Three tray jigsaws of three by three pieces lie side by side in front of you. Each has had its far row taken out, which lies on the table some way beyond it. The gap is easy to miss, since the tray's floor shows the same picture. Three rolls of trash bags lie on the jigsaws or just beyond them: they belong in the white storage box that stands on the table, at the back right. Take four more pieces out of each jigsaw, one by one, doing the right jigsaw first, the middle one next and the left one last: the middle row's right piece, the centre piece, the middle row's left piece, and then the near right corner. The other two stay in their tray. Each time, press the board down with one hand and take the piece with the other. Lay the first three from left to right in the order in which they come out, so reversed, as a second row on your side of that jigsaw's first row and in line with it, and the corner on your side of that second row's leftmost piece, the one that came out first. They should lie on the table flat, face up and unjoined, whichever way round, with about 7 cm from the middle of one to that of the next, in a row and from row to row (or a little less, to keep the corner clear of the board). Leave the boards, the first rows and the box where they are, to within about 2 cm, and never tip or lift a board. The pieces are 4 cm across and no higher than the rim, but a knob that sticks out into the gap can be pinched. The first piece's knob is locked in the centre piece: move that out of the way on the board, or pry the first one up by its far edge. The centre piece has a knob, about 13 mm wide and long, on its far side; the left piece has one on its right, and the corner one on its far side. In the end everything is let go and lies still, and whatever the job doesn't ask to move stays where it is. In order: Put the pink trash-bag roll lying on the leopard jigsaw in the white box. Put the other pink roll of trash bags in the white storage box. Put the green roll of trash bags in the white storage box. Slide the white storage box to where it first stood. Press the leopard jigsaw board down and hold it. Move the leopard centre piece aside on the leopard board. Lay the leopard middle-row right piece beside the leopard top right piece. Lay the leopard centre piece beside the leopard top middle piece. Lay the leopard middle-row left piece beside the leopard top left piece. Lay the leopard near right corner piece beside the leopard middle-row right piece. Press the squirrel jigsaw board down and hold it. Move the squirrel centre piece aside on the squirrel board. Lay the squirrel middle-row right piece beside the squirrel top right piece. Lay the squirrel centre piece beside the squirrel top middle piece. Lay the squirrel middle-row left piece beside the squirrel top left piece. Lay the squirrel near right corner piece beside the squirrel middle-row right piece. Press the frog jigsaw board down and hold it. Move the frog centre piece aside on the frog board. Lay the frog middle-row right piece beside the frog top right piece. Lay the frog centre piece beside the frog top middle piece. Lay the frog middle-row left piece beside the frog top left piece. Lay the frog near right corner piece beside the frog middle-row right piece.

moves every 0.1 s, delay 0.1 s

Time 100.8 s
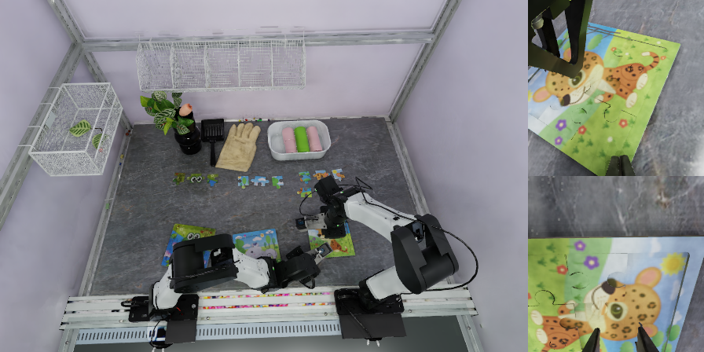C557 R552735346497600506493494600023 L544738326565558550552515416000

R501509495 L498506497
R501505497 L498506497
R501502500 L498506497
L498506497
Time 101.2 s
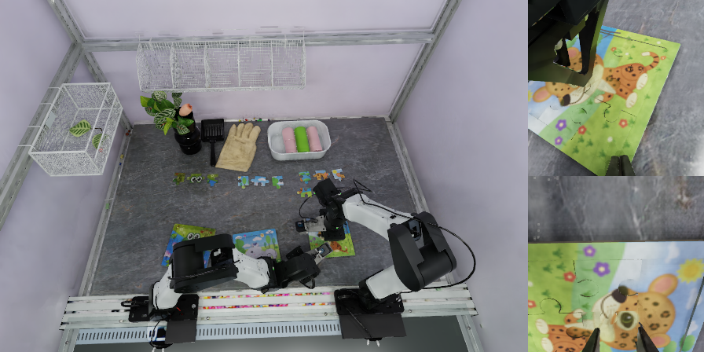C557 R553737344498600504494496600023 L544738326565558550552515416000

L498506497
L498506497
L498506497
R503500501 L498506497
R504500503 L498505497
R504503502499499499500 L498506497
R504506500497499498500 L498506497
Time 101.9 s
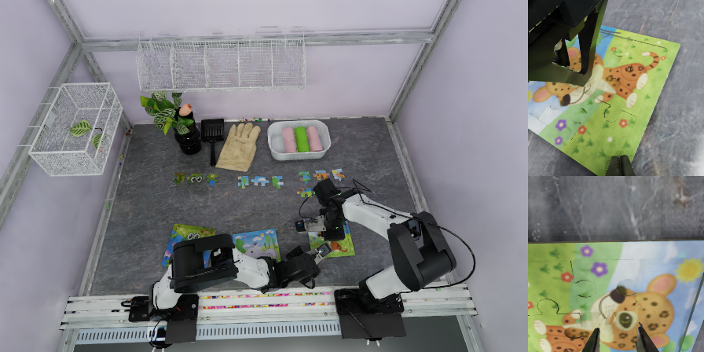C557 R553737345498600504494496600023 L544738326565558550552515416000

R504506500497499498500 L498506497
R503505500497499499500 L498506497
R502502501 L498506497
R502500502 L498506497
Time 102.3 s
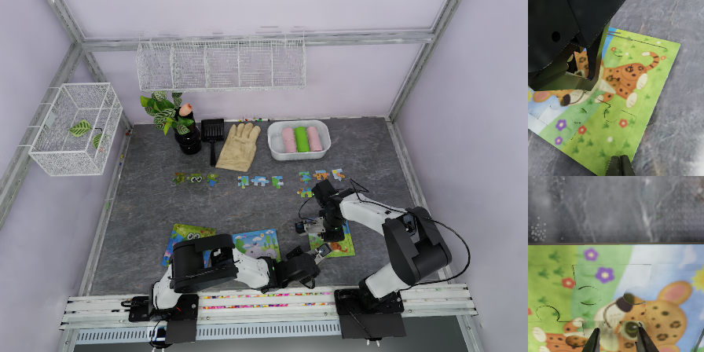C557 R553740344500600501494499600023 L544738326565558550552515416000

R502501502499499500500 L498506497
R502503501498499499500 L498506497
R502504500 L498506497
R502503501498500499500 L498506497
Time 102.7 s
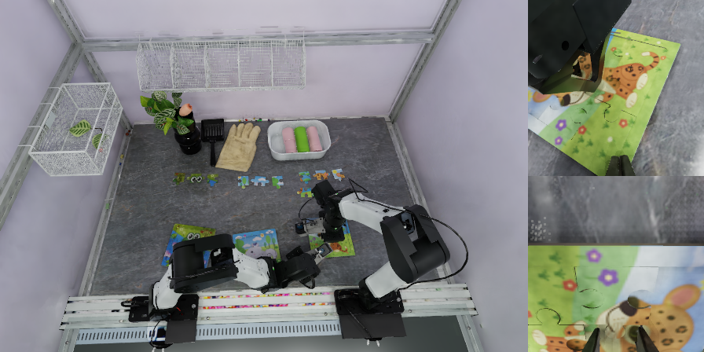C557 R553741344501600499493501600023 L544738326565558550552515416000

R502503501 L498505497
R502503501 L498506497
R502503501 L498506497
R502503501 L498506497
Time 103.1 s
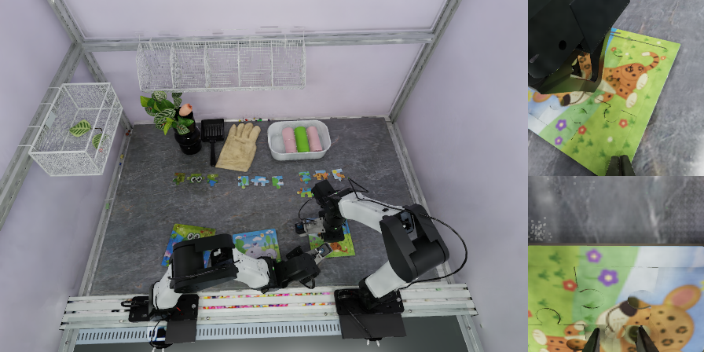C557 R553741344501600499493502600023 L544738326565558550552515416000

R502503501 L498506497
R502503501 L498506497
R502503501499499500485 L498506497
R502503501499499500485 L498506497
R503503498498500500492 L498506497
R503503497 L498506497
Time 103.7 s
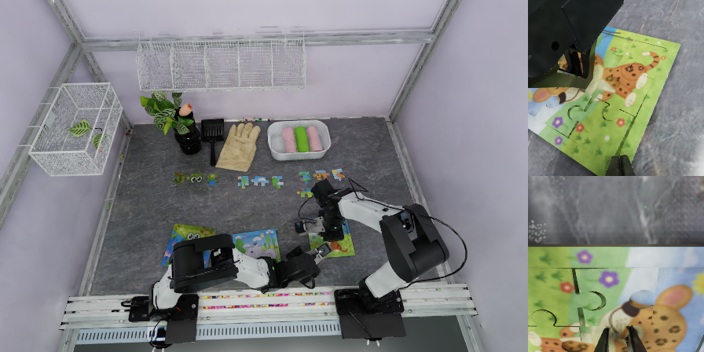C557 R553741345501600500493500600011 L544738326565558550552515416000

R503503496 L498506497
R503503497 L498506497
R502499497 L498506497
R502495498499499500500 L498506497
R502492498 L498505497
R502488498 L498506497
R502485498 L498506497
R501482500 L498506497
R500483503 L498506497
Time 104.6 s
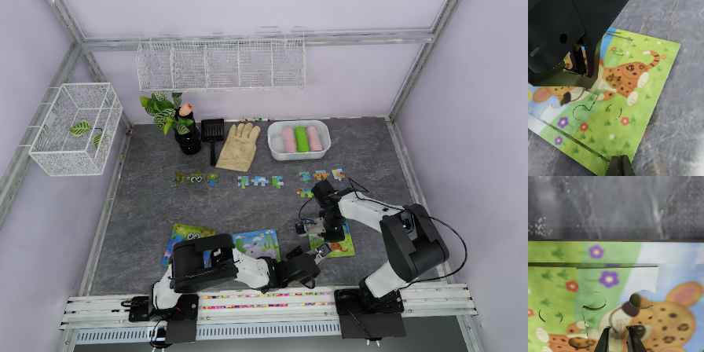C557 R554740343502600498493502600011 L544738326565558550552515416000

R500485503 L498506497
R499488504 L498506497
R499488505503500502500 L498506497
R498488506503500502500 L498506497
